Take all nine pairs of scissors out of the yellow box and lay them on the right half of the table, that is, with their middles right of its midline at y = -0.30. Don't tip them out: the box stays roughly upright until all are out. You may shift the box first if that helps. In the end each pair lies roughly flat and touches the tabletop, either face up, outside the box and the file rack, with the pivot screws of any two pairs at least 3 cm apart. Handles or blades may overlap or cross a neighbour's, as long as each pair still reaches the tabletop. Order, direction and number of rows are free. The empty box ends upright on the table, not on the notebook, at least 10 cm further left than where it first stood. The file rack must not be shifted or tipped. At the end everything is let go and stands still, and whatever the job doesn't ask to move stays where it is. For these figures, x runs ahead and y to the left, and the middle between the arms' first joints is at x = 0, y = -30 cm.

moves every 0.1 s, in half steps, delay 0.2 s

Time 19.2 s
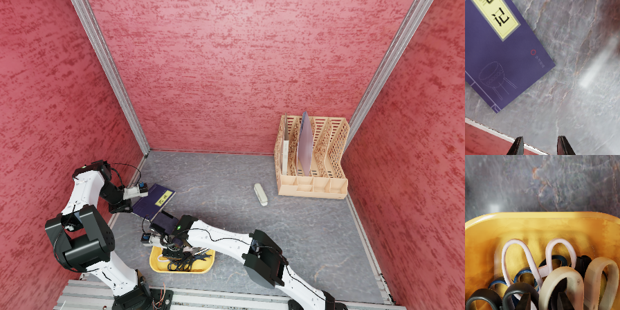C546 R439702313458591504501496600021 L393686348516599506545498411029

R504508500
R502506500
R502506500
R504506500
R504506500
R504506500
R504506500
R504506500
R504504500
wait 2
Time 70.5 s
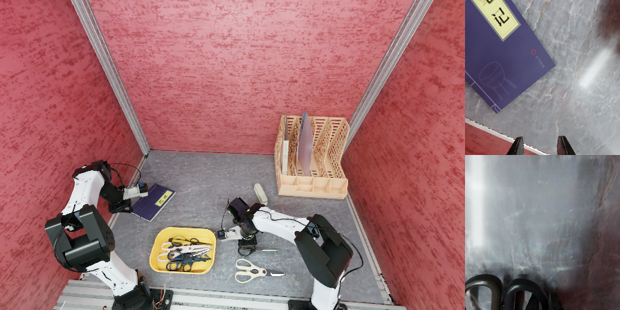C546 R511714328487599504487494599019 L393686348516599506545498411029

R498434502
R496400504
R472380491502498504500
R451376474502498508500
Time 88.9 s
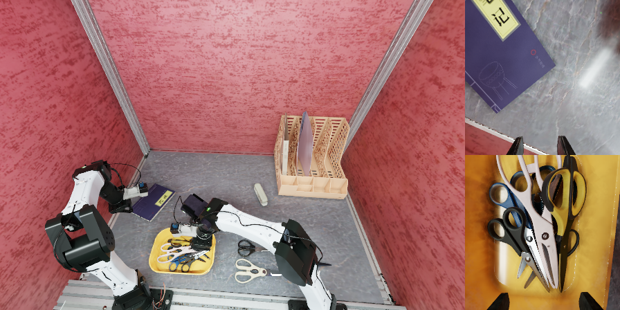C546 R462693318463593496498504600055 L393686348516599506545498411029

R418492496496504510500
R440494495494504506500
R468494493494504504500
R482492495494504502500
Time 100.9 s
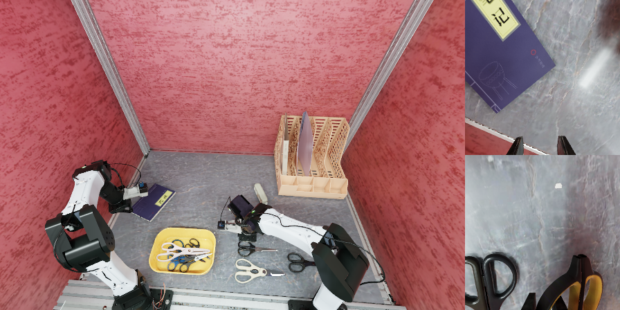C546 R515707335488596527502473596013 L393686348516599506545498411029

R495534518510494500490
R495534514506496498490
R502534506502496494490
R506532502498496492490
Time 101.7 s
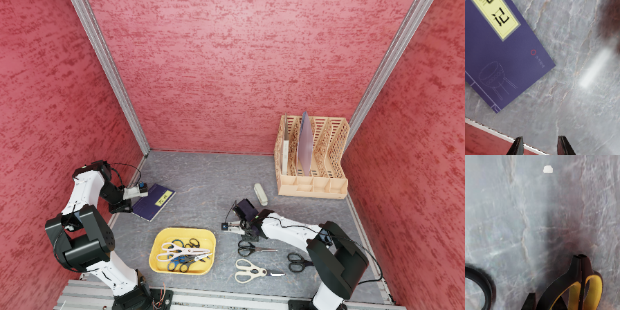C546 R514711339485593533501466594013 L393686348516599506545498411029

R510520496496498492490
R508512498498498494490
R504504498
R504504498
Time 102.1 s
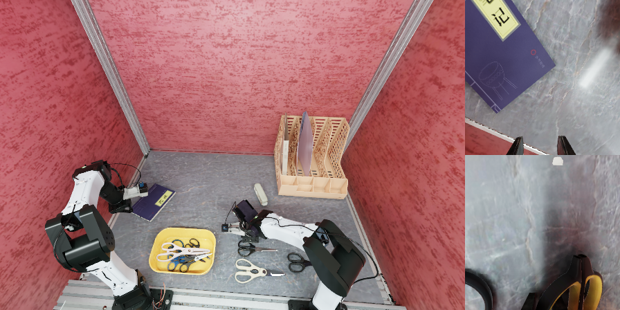C546 R515714338487594532499468595013 L393686348516599506545498411029

R504504498
R504504496
R502504496
R502504496
R504502498
R504504498
R504504498
R502502496
R502502496
R502502496
R504502498
R504502498
R504502498
R502502496
hold
R500498500500500500519
R502496502500500500519
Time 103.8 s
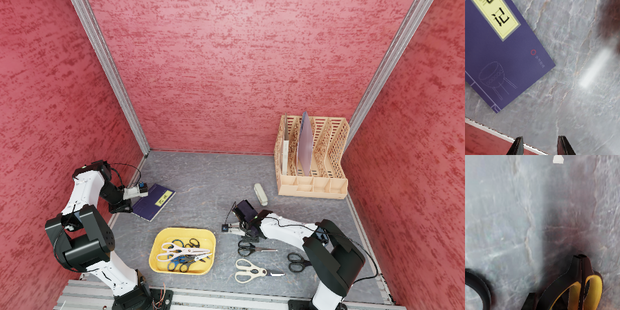C546 R515714338487594532498467594013 L393686348516599506545498411029

R500484500500500500516
R496474494
R497440488
R495404486
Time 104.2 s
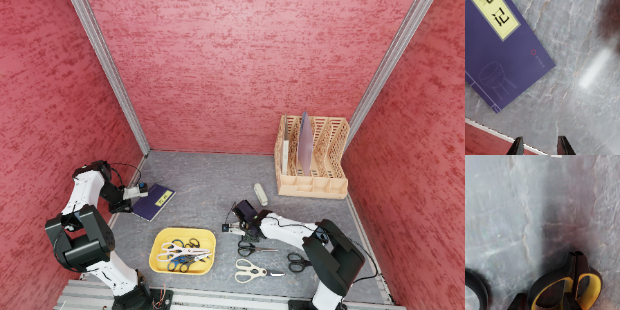C546 R516714338490594532498468595030 L393686348516599506545498411029

R469378483498498510500
R443362483499498518500
R409388472487498523526
R388420457475498523526
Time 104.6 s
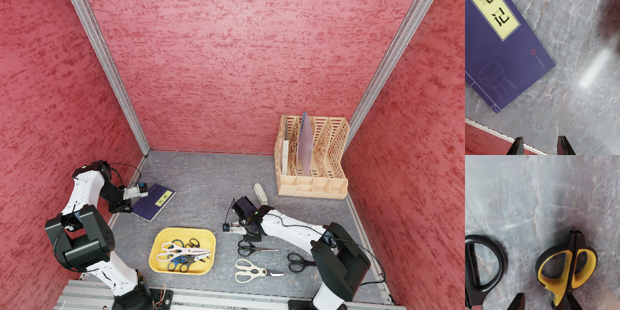C546 R513700336490595529496471596036 L393686348516599506545498411029

R374448450465496524513
R367468444459496522500
R367476442455498522500
R363472442455498526500
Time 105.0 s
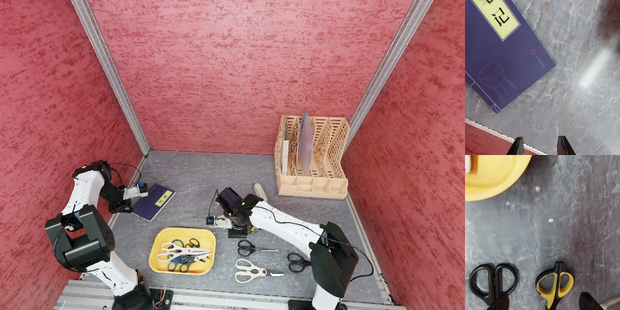C546 R494693331483597515494484599055 L393686348516599506545498411029

R361482440455498528500
R359494438455496528500
R375506441461498524500
R388510449465498524500
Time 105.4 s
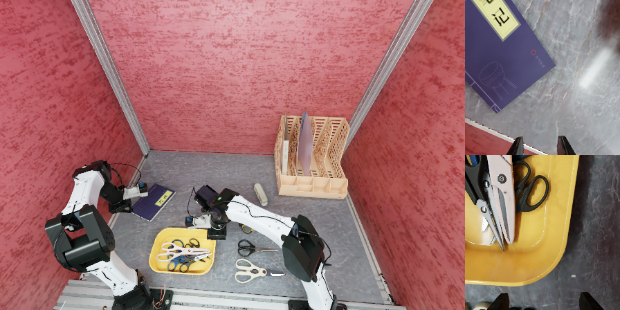C546 R476694326475597498493500600055 L393686348516599506545498411029

R416502460473500519500
R431490471479500519500
R451478480487500519500
R465472484491500516500
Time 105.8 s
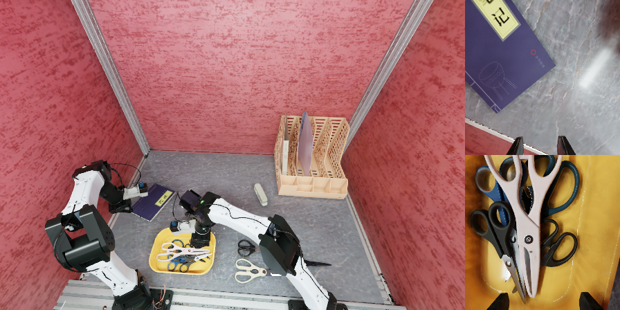C546 R464700321472595485492514599055 L393686348516599506545498411029

R473472487493500514500
R473472489495500514500
R476472491497500514500
R474472491497500514500
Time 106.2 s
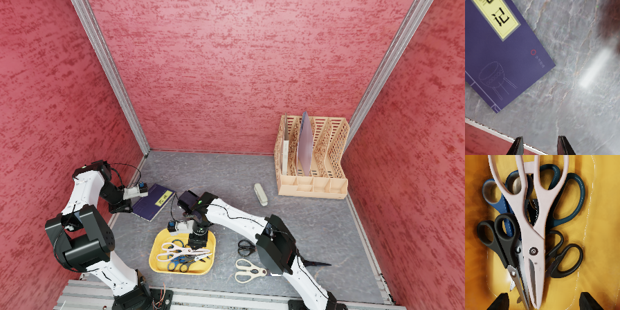C546 R463700320471594482492516598055 L393686348516599506545498411029

R476474493499500512500
R480476497501500512500
R486484501500500508500
R494490502
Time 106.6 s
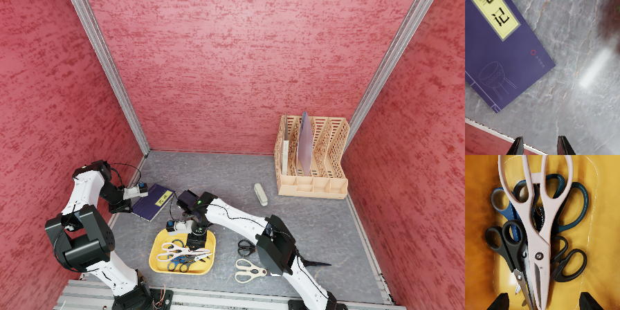C546 R460698319467592480492518598055 L393686348516599506545498411029

R500492502
R500492504
R500492504
R502494502
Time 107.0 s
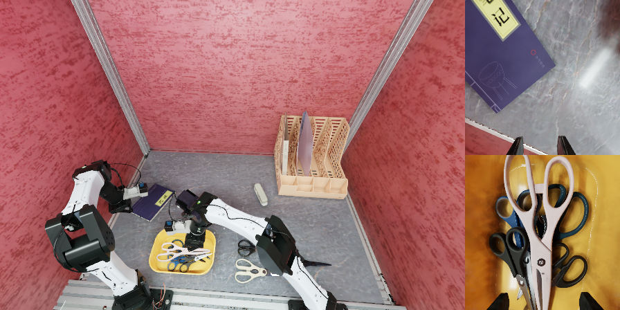C546 R460698319465592480491518598055 L393686348516599506545498411029

R502494502
R502494502
R502494502
R502494502
R502494502
R502494502
R502496502
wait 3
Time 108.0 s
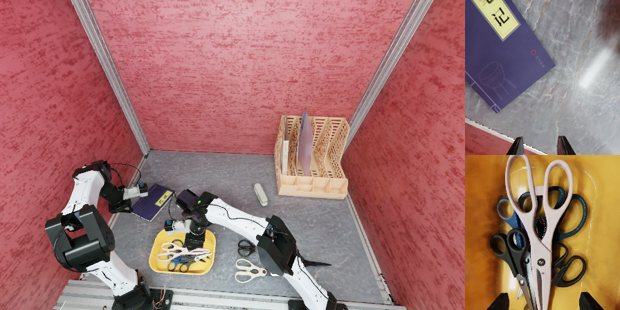C546 R460697319465591480491518598055 L393686348516599506545498411029

hold
R504512494510500492481
R506522490519500485481
R507534488521500481490
R505542486521500483500
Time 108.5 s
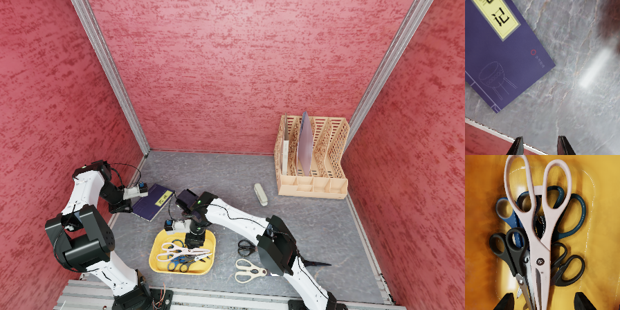C546 R460698318468593484491514599037 L393686348516599506545498411029

R502550496515502487500
R500556504510504492500
R494546506508504496500
R490546500504504498500
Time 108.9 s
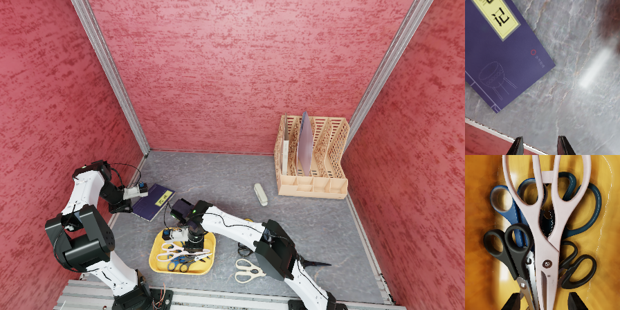C546 R460702316473596489491509599037 L393686348516599506545498411029

R490542496
R490540494
R494536496
R498538496500502494500
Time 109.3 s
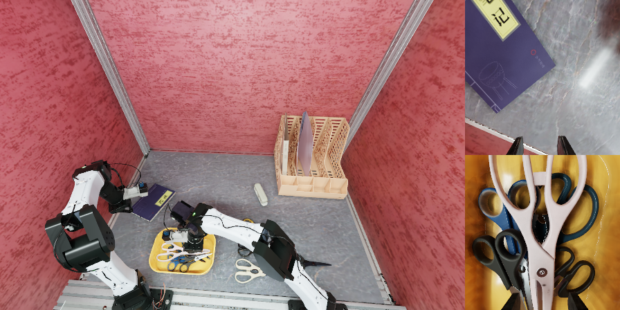C546 R459704316471595491492507599037 L393686348516599506545498411029

R500538498500502492500
R502538498500500492500
R502538496500500492500
R502538496500500492500
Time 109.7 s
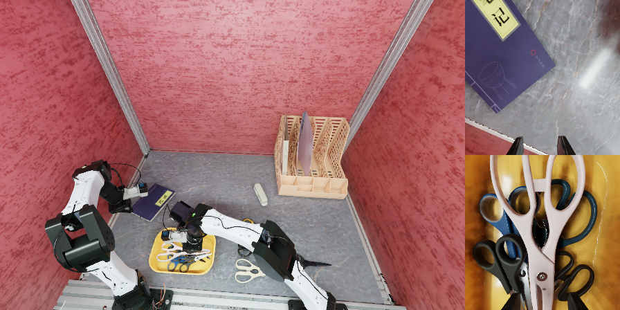C546 R458704316470595492492506600037 L393686348516599506545498411029

R502536496500500492500
R504532498500500492500
R504520500
R502506502
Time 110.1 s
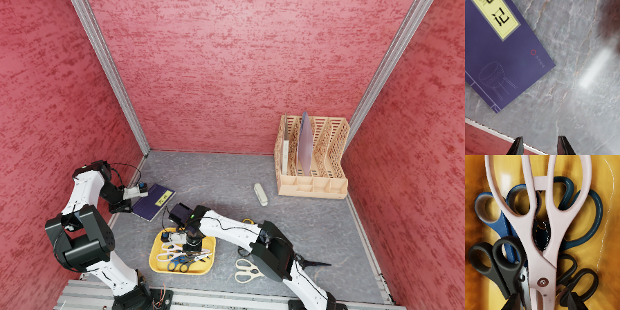C546 R458708316474596492492506599037 L393686348516599506545498411029

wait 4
R500500498
R502500496
R500504496
R500508496
R496510496
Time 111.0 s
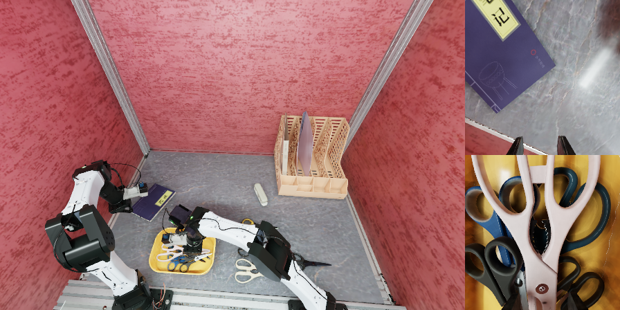C546 R459709316475596492493506600037 L393686348516599506545498411029

R496514496
R496516494
R498522494
R500522496
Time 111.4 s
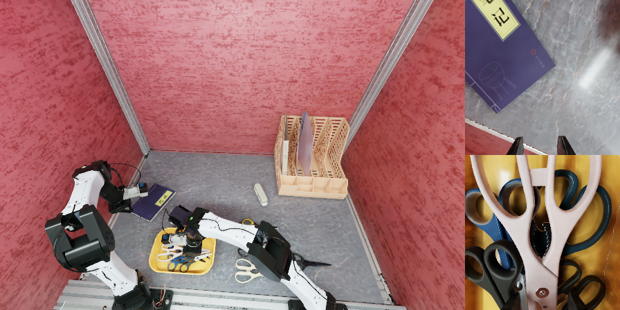C546 R458710315473596493492506600037 L393686348516599506545498411029

R500522496
R500518498
R502514498
R502512496
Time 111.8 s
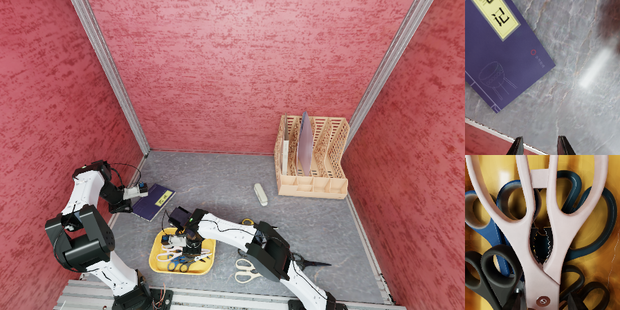C546 R457711315473596492492506600037 L393686348516599506545498411029

R502512496
R502512496
R504510496
R504510496
R504510496
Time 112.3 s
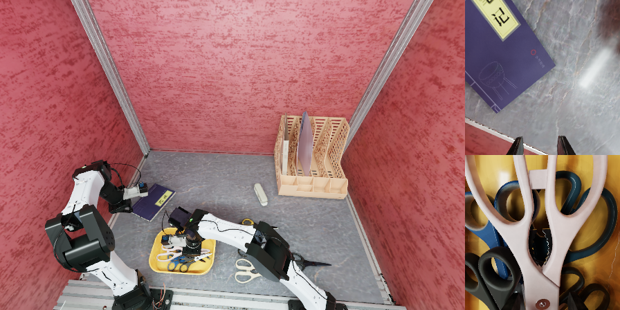C546 R457712315473596493492505600037 L393686348516599506545498411029

R504510496
R504510496498500498463
R504510496498500498463
R508510492496500498476
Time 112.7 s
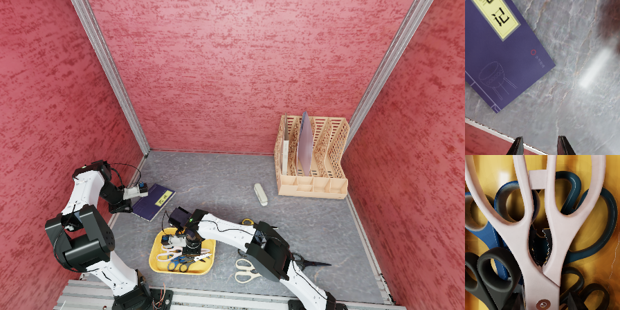C546 R457712316473596494493504600025 L393686348516599506545498411029

R508510492496500498476
R508510492496500498476
R508510492
R506506492496500496490
